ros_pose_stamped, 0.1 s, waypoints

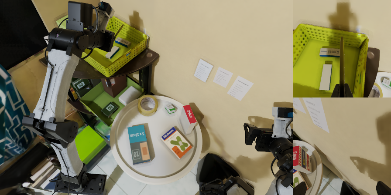R 188 -347 394, 83 2 -55, 2 -100 0, 95. L 473 198 493, 75 -32 -57, -40 -92 -1, 8. Camera -83 31 960, 53 3 -84, 7 -100 1
right_pose: {position: {x: 0.1882, y: -0.3474, z: 0.3938}, orientation: {x: -0.881, y: -0.009, z: -0.474, w: 0.008}}
right_gripper: {position: 0.0945}
left_pose: {position: {x: 0.4734, y: 0.1982, z: 0.4925}, orientation: {x: 0.868, y: -0.183, z: 0.453, w: 0.090}}
left_gripper: {position: 0.0080}

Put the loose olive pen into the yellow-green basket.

right_pose: {position: {x: 0.1882, y: -0.3473, z: 0.3939}, orientation: {x: -0.880, y: -0.010, z: -0.474, w: 0.008}}
right_gripper: {position: 0.0946}
left_pose: {position: {x: 0.5142, y: 0.2058, z: 0.4595}, orientation: {x: 0.865, y: -0.206, z: 0.445, w: 0.104}}
left_gripper: {position: 0.0000}
